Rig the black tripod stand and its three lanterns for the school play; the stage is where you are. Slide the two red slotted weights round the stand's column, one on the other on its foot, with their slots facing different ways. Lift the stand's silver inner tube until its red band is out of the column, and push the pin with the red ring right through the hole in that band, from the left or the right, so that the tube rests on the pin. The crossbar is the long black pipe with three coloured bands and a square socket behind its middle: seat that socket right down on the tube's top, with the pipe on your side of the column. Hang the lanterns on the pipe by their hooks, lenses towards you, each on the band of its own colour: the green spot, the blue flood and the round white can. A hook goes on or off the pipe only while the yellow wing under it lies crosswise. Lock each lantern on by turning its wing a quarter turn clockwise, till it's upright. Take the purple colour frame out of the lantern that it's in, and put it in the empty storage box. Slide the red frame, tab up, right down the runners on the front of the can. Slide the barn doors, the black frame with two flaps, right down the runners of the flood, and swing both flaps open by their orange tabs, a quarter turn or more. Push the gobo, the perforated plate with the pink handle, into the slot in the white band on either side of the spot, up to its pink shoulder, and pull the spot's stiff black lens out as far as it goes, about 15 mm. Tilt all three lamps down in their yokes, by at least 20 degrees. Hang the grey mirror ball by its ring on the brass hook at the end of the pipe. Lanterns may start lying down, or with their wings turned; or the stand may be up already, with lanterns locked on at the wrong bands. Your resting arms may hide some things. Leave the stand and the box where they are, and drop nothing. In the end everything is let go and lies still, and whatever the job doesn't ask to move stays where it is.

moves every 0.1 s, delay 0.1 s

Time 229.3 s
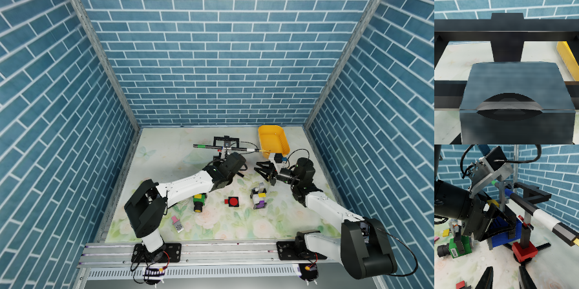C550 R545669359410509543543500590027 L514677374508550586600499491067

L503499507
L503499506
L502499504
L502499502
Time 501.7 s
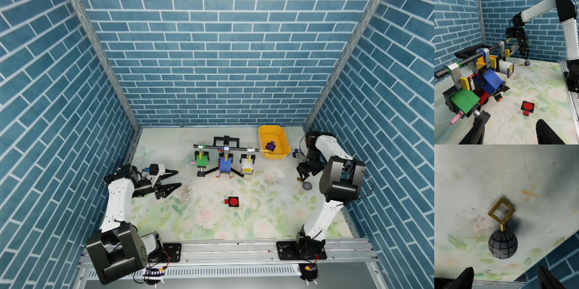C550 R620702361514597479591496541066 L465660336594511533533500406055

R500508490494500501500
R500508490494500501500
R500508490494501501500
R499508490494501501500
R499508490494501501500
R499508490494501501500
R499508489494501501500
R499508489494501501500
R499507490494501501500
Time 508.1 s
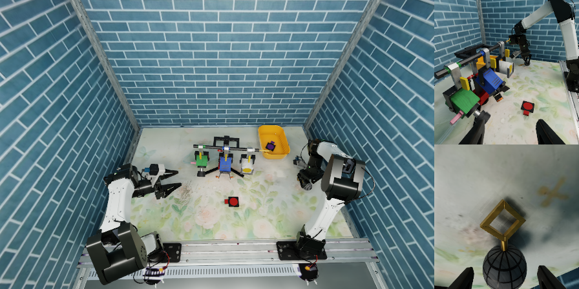C550 R622713356506596474592504539066 L465660336594511533533500406055

R500510496
R500509497
R501506498
R501504499
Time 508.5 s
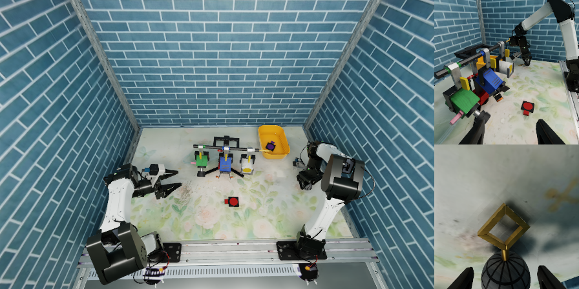C550 R622716355506596474592505539066 L465660336594511533533500406055

R500502498
R499502498
R499502497
R499501497
R499501497
R499501497
R499501497
R499501497
R500501498
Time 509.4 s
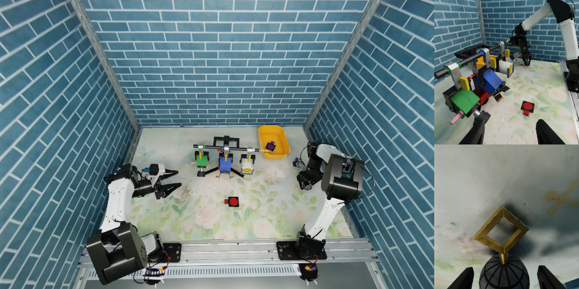C550 R622716355506596474592505539066 L465660336594511533533500406055

hold
hold
hold
R500500500500500500460
R500500500500500500460
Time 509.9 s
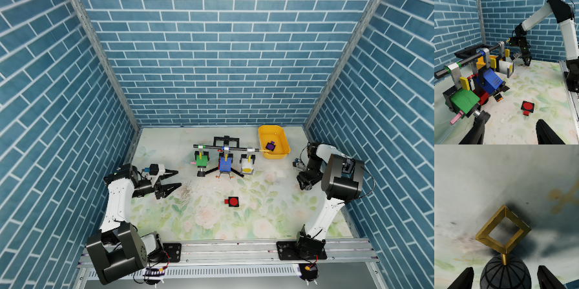C550 R622717355506596474592505539057 L465660336594511533533500406055

R500500500500500500460
R500500500500500500460
R500500500500500500460
R500500500500500500460
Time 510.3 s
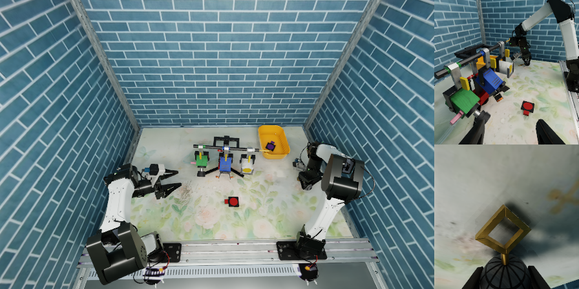C550 R622717355506596474592505539045 L465660336594511533533500406055

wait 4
R500491500
R500483499
R492470503508498505490
R484458507516496510490
R470448514530492519490
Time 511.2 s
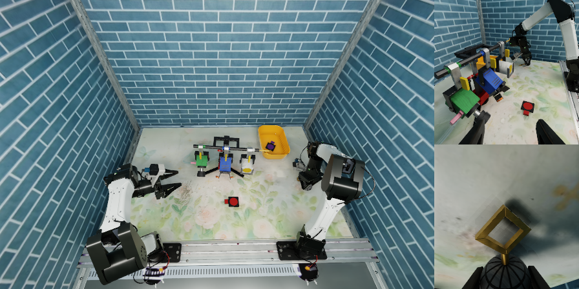C550 R621715355504597475592507539045 L465660336594511533533500406055

R458445517540489526490
R449449520546486532490
R445451527550484535490
R444451532553483536490
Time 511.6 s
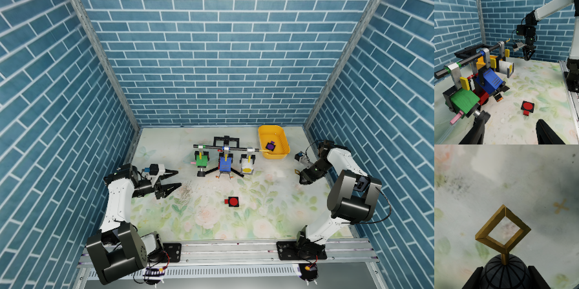C550 R611702356480598508586513549045 L465660336594511533533500406055

R443447535555483536490
R444443534555483535490
R447438534555484534490
R455440530550486529490
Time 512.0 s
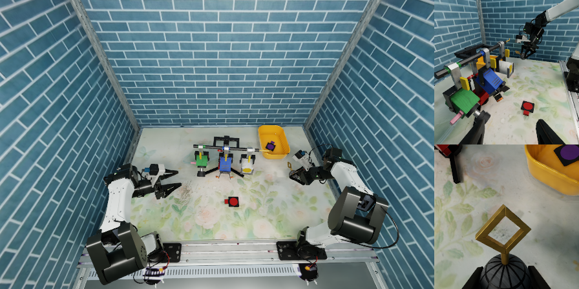C550 R595694362446573542574517565045 L465660336594511533533500406055

R463442526545488525490
R470446522538490521490
R474449518534490517490
R477452514530491514490
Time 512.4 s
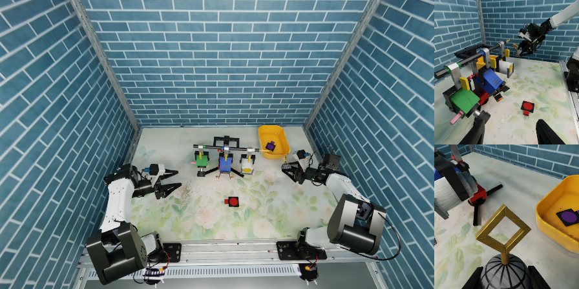C550 R585686368429540558566510574045 L465660336594511533533500406055

R480454511527492512490
R482457509524493510490
R483458508523493509490
R484463506520494506490
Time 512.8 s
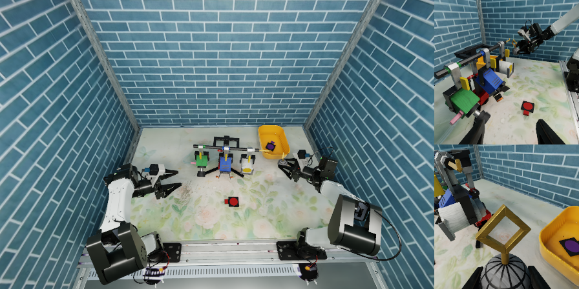C550 R579680371423518561562504578045 L465660336594511533533500406055

R484468505516495505490
R484474504512496503490
R483477503510497502490
R488482502508498501490
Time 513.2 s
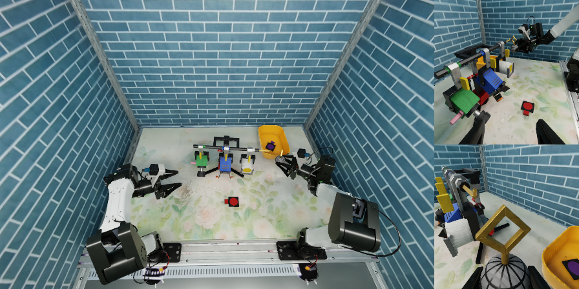C550 R575676373420510559559500580045 L465660336594511533533500406055

R493485502506500500490
R498487503506501500490
R498488503505501499490
R498488502505501499490
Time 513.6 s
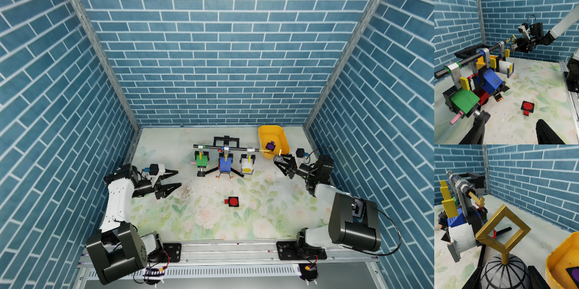C550 R573675373419508558558499581045 L465660336594511533533500406055

R498489502505501499490
R498489502505500499490
R498489502505500499490
R497489502505500499490
R497489501505500499490
R497489501505500499490
R498489502505500499490
R498489502505500499490
R498489502505500499490
R498489502505500499490
R498489502505500499490
R498489502505500499490
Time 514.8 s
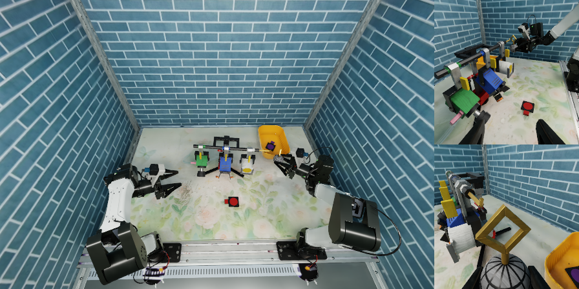C550 R573674373419508559559498581045 L465660336594511533533500406055

R498490501504500500490
R499491501503500500490
R500493501
R500495500
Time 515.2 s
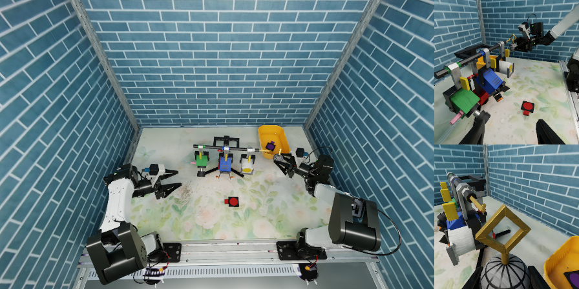C550 R573673373419507559558496581045 L465660336594511533533500406055

R500495500
R500495500
R500495500
R495497501
R490499502500499499490
R487500502
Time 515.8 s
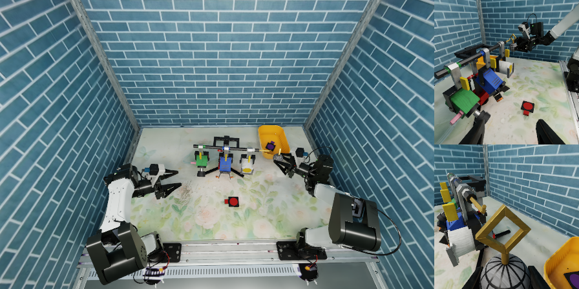C550 R572673373419507558558496581045 L465660336594511533533500406055

R488501502499499499490
R493500502
R495500503
R494499503
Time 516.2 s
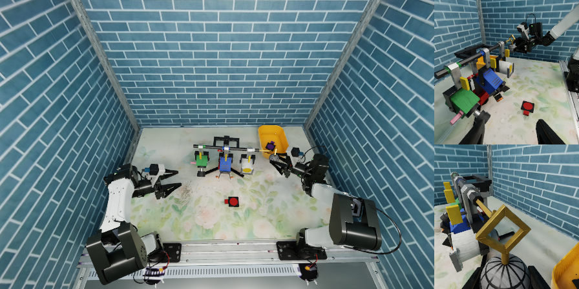C550 R568673373418508556556496583045 L465660336594511533533500406055

R493499503
R493499503
R493499503
R496498502
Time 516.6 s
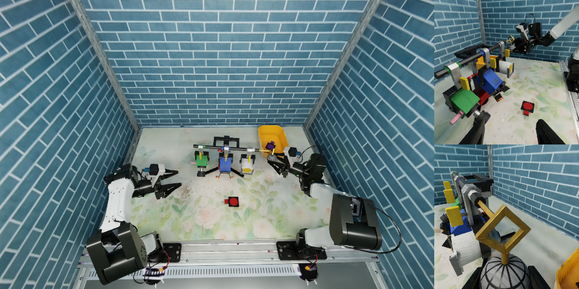C550 R565674373418508556556496583045 L465660336594511533533500406055

R498498502
R501498502
R501498501
R500498501
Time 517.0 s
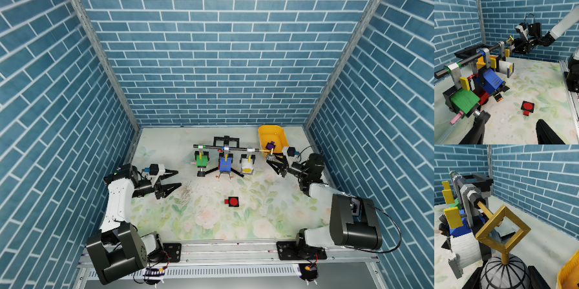C550 R564674374418509557556496582045 L465660336594511533533500406055

R500498501
R500498500
R500498500
R500498500
R500498500
R500498500
R500498500
R500498500
R500498500
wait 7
R497500501500498500490
R493500502500496500490
R490500502501496500490
R489500503500497500490
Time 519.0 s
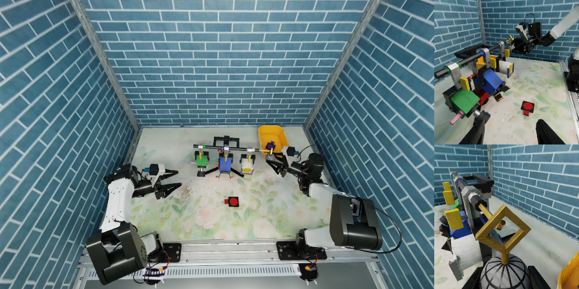C550 R563673374418508556556496583045 L465660336594511533533500406055

R490503503
R493503504
R494503505
R493503505
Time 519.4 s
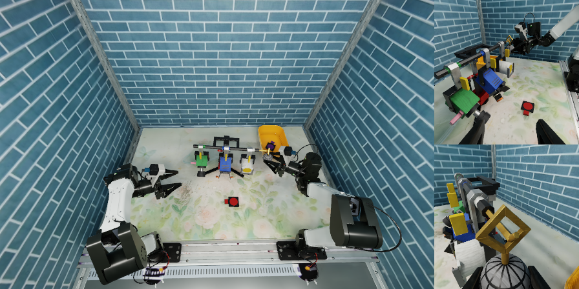C550 R560673374416508554554495584045 L465660336594511533533500406055

R493503505
R495503505
R498502505
R500502504
